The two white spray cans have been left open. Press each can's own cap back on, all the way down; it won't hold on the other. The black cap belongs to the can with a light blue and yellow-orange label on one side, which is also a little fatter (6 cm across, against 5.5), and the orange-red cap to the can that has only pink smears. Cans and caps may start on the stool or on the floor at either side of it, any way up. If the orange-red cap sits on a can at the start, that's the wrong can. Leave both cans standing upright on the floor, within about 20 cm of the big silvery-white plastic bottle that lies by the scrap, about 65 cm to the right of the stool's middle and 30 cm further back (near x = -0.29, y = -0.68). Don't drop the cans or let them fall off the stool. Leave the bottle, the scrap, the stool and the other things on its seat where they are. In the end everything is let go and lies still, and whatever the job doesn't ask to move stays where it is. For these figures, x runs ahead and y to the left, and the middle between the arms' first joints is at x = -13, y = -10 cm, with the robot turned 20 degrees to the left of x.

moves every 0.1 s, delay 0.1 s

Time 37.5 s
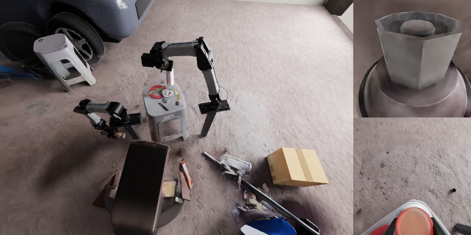C559 R485656451524568570595499469036 L352811389525597499504500600058

R500502500
R500502500
R500502500
R500502500
R499502499
R499502499
R499502499
R499502499
R499502499
R499502499
R499502499
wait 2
R507491500500501499490
R515480501499503499490
R529482500499506498490
R541486500499510498490
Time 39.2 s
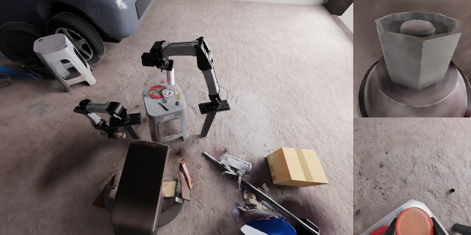C559 R486655451525568569595498468036 L352811389525597499504500600058

R551495499498512497490
R555503497497513496490
R553510496496513496490
R551514494496513497490
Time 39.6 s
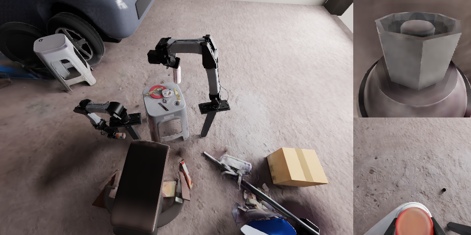C559 R501653452535567565590496456036 L352811389525597499504500600058

R548517493495514498490
R547519493495514498490
R544522493495515499490
R543525492495515500490
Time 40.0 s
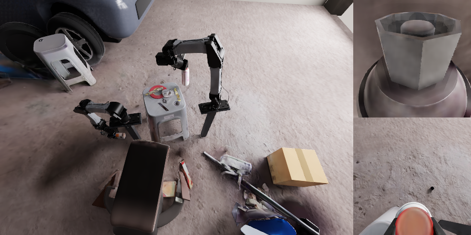C559 R514657452545567559584492446036 L352811389525597499504500600058

R540528491495516501490
R538530491494517502490
R535531491494517503490 L501485503499501500490
R532531490494516503490 L503471506498501500490
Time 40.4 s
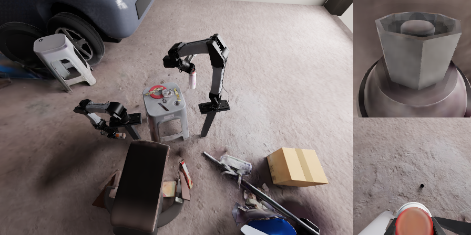C559 R527665451554569548574489433036 L352811389525597499504500600058

R524524490495513503490 L500467507
R520522489496512503490 L494461516496503502490
R520521489496511503490 L487461524495504505490
R523523489495512502490 L490456528493504506490
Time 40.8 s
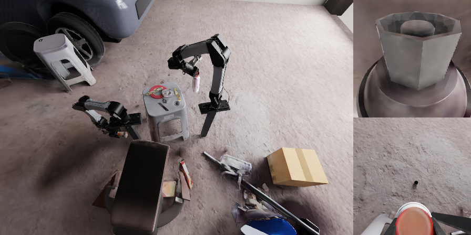C559 R535673450559571539564489424036 L359802390529595494508504600058

R519518490495510501490 L491465522494502505490
R518518489495510502490 L497467518493501505490
R518520488495511502490 L503466516492501504490
R523524487494512501490 L508458517490503504490
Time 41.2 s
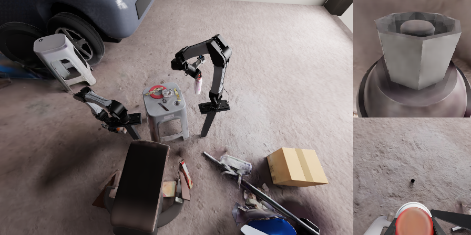C559 R540678449561573532556488418036 L360793396526596487513510599058

R519519488495510501490 L503465517493503504490
R518519487495510501490 L500464519494503506490
R518521487494511501490 L502462517493502506490
R522524486494513501490 L507456517492503507490
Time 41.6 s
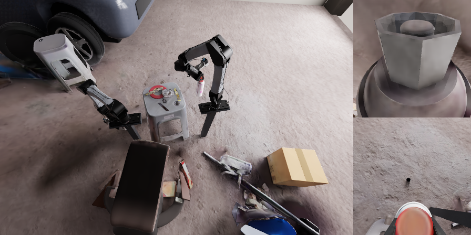C559 R545683448563574525548488413036 L364783401522595479518517597058

R518520486494510500490 L504464515493503506490
R518521485493510500490 L504463516494503507490
R518523485493511500490 L505462515494503507490
R523527483493513500490 L508455516493504508490
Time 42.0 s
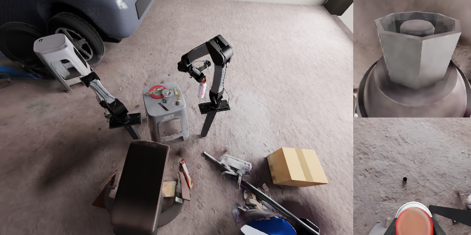C559 R549687447563575519541489409036 L368775406517595474523522595058

R519523484493511500490 L506462514494503507490
R518523483493511500490 L506462514495503508490
R518523484493511500490 L507461512495503508490
R521526482492513500490 L508455514495505509490
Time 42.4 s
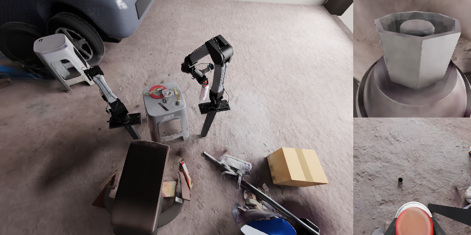C559 R555693446564576510529488405036 L372764411509595469528527592058

R518522482492510500490 L506462512496504508490
R517521482493511500490 L507462513497504509490
R518522481493511500490 L507460512498504510490
R522525480493513500490 L510454512497505511490
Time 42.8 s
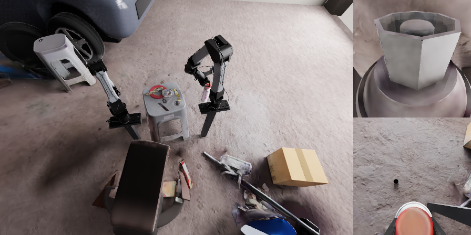C559 R561698445564577503519488403036 L376754415501594467532531589058

R518521480492511500490 L507461512498504509490
R517520480493511500490 L506461513499504510490
R517521480493511501490 L507460510499503511490
R521524477493513501490 L510454509499505512490
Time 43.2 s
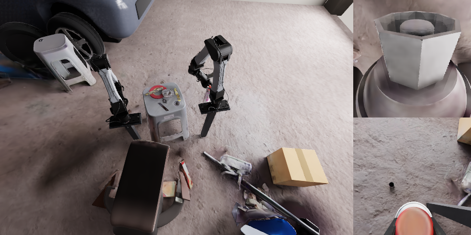C559 R566703443564577495509487401036 L381744420492594468536533587058

R517520478493511500490 L507461510500504510490
R515520478493510500490 L507460511501504511490
R515521478493511501490 L508459509502503511490
R519523475493513501490 L510454510502504513490
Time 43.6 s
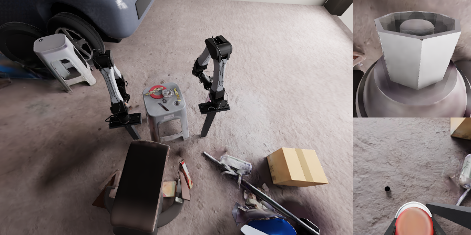C559 R571707442563577489499486401036 L385735425484594470539534586058

R516519475493511501490 L508461509502504511490
R514518475493511501490 L507461510503504511490
R514519475493512501490 L508459509504504512490
R517522473493514501490 L510453511505505513490
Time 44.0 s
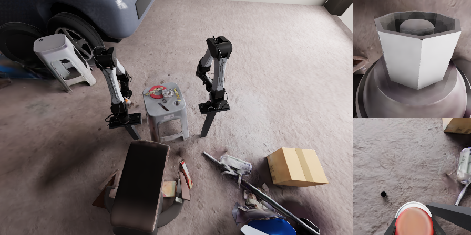C559 R576712439561577482488486402036 L390726428475594475542534584058

R514518473492511501490 L507459510505504511490
R512518472493511502490 L507460509505503511490
R512518472493511502490 L508458510506503512490
R514521470493513502490 L511452514508504513490
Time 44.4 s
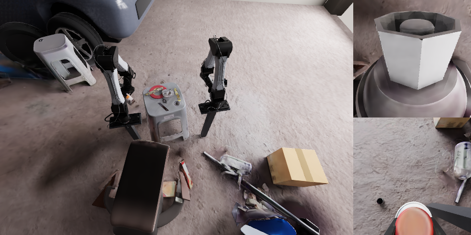C559 R581717436559576474476486404036 L395716431468592480544533583058

R510517471492511502490 L508457517509504511490
R509517471493511502490 L508456517510503511490
R509517470493511502490 L509455515510504512490
R511520467493514502490 L512450515511505513490
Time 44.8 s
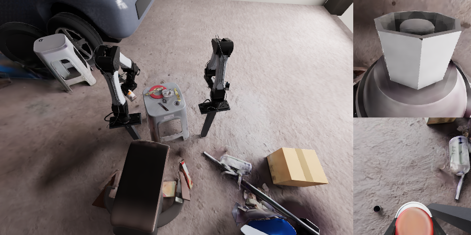C559 R587723433555576466463486408036 L401706434459591488547532582058

R508516469492511502490 L510456515511504511490
R507516468493511502490 L510456515512503510490
R507516468493512502490 L511455514512503511490
R509519464493514502490 L515451516514505512490
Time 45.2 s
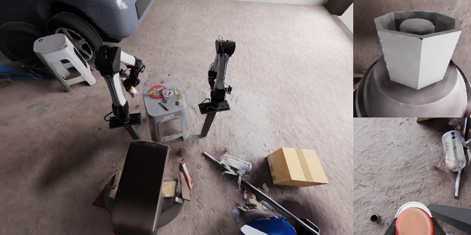C559 R590727429551576459453485413036 L406698437454589497550529581058

R510520460492516502490 L522448519516507512490
R509521460493516502490 L522447518517506512490
R507518463493514502490 L518453515516505511490
R507519462493515501490 L519455514516505511490
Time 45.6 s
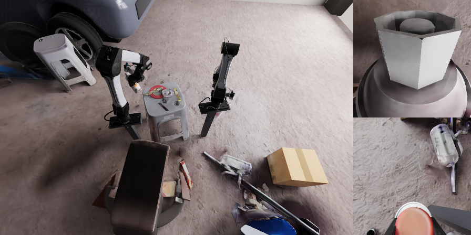C559 R596734420541575448436483425036 L417687441448584512556524579058

R507519461493516501490 L522456515517505511490
R505516465493512501490 L518461514516504509490
R504516461493513501490 L522463515517505509490
R504517458492515501490 L524466514517505510490
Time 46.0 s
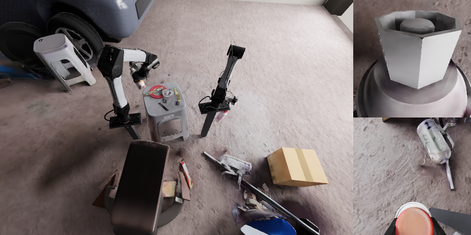C559 R600740414533574442425484436036 L425680443445580522560520577058

R500513463492511502490 L518470513515504509490
R499514459492513502490 L523473515516505509490
R498514458492513502490 L524475515516505509490
R497519451491517502490 L532475517518507510490
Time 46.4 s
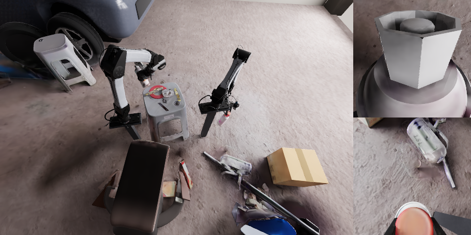C559 R605746406525573436414486451036 L435676445442574534565516575058

R496520446491520502490 L539475517520509510490
R494519448492519502490 L539475517521508510490
R494519450493519502490 L537475517521508510490
R494520452494519501490 L537476518522508510490
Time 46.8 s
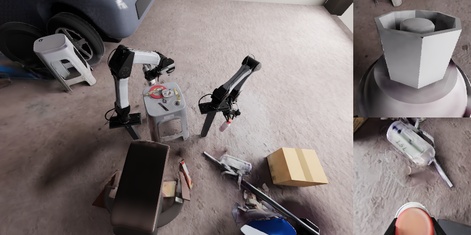C559 R608753393511570430405488473036 L447675448442567547571512570058

R493521453494519501490 L538476517523509510490
R491521454495519501490 L539478517523509510490
R490521455496518502490 L540478516524509510490
R489520456496518502490 L541479515524510510490
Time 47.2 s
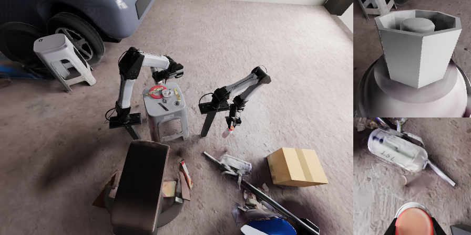C559 R611761380496569428400493499036 L461675450443555561576509564058

R488520457497517502490 L542480513525510510490
R486521459497516501490 L542482511525511509490
R484522460497516502490 L543484510525511508490
R482525467498512503490 L536490508523510507490
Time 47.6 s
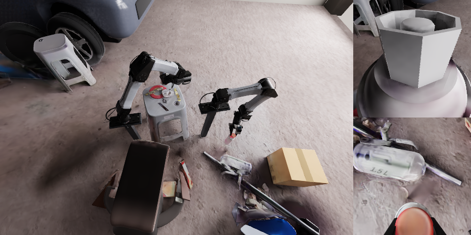C559 R613768367483569430403500523036 L474677452446541574582506557058

R481527475498509504490 L531494508521508505490
R479519487499504505490 L521490507518506502490
R479518495499500506490 L514491508515504501490
R479517499499499507490 L510491507513503499490
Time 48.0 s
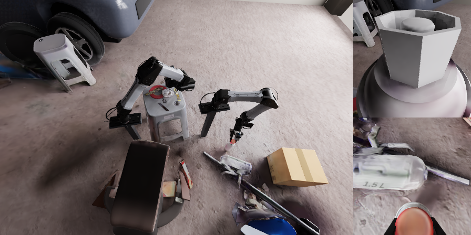C559 R613776358477569432406503535036 L481683452449531580585506552058

R480518500499499507490 L508493507512503500490
R479516500500499507490 L507496505510502501490
R479512501500499507490 L505496505509502502490
R478511501500499507490 L505496504509502502490
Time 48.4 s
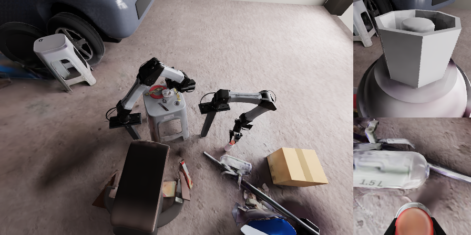C559 R614781358478569431406504534036 L481686452449529581585503552058

R477512501500499507490 L506493504509503501490
R476512501500499508490 L506493504509503500490
R479508501499499507490 L504496503507502501490
R482505501499499506490 L503498502504501500490
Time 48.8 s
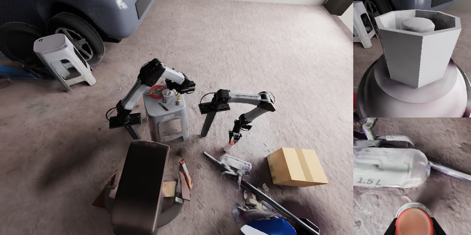C559 R614784358478569431406504534036 L482687452450526583586502551058

R483502500499499505490 L502501501502501500490
R482501500499499506490 L502501501
R481501500499499506490 L502501501
R481501501499499506490 L502501501
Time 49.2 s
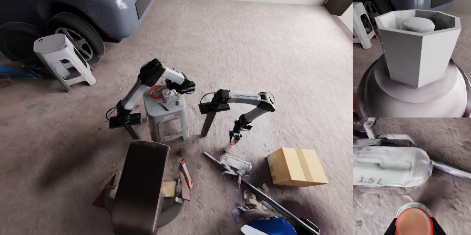C559 R615784358478569431406505534036 L482687452450526583586502551058

R480501501499499506490 L502501501
R480501500499499506490 L502501501
R480501500499499506490 L502501501
R480501501500499506490 L501501501
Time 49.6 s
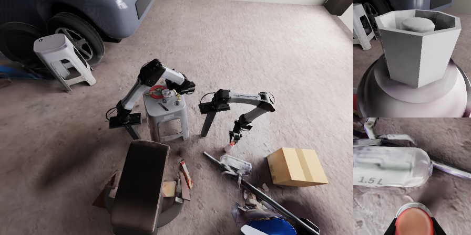C559 R615784358478569431406505534036 L482687452451525583586503550058

R483501501500499505490
R490500501500499503490
R498500500
R502500500
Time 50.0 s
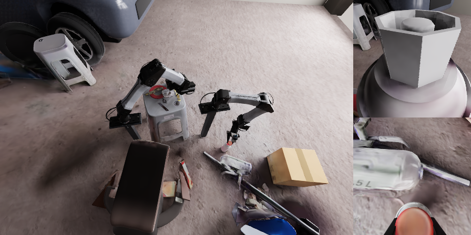C559 R610785358475568431406500534036 L482687452451525584586502550058

R503500499
R502500500
hold
hold
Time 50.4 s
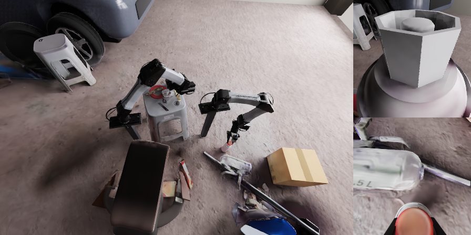C559 R610785358476568430406500533036 L482687452451525584586502550058

hold
R501501500 L500498500500500501490
R501503500 L499496500500500503490
R501505500 L499496500500500503537
R501506500 L499496500500500503537
R499505500 L499496500500500503531
R497504500 L499492500
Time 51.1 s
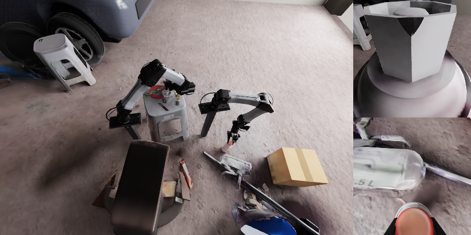C559 R611785358476567430406501533036 L482688452451524583586503550093

R498503501501500501540 L501489498
R499503501501500501540 L502487495500500501500
R499504502501500501540 L504486491
R498505503502501501513 L506486487
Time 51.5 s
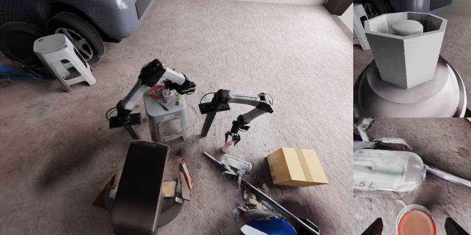C559 R611785357476566429406502533075 L482686452450524583586501551093

R497502505503501501509 L508485482
R496498507 L508485479498500502500
R498493509 L508487479494499498500
R501488512 L508489480490497493500
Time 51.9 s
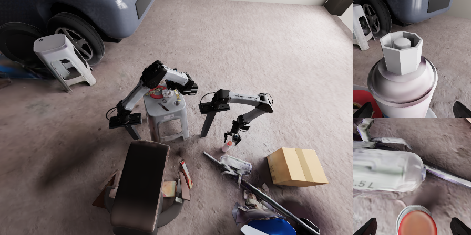C559 R610785357475566429406500533085 L487682448452524584587499550094

R507482516 L512489482485497488500
R514478517502501497500 L516486483482497483500
R516481523504497497500 L521480484481498480500
R512486529506493499500 L525475486481499477500
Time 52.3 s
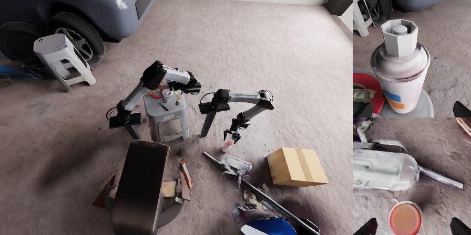C559 R609781361475565428405497531085 L491682444453539579585495553094

R503495535508488503500 L527474491481501476477
R499502538510484506500 L527477493481503476477
R499506539511482507500 L526478498481504476487
R498509539511480507500 L527478502481504475500
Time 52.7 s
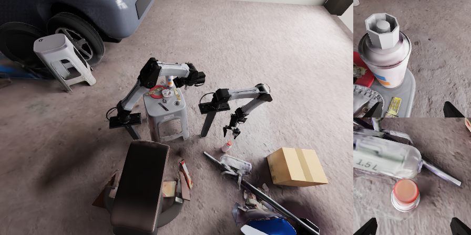C559 R610779370484567427401492515085 L500677442464560571582484555072

R497511540512479507486 L525476510482504474500
R495512540512478508486 L523476514482504473500
R492513540512478509492 L521475516483505473500
R490514539512479509500 L522475517483506472500
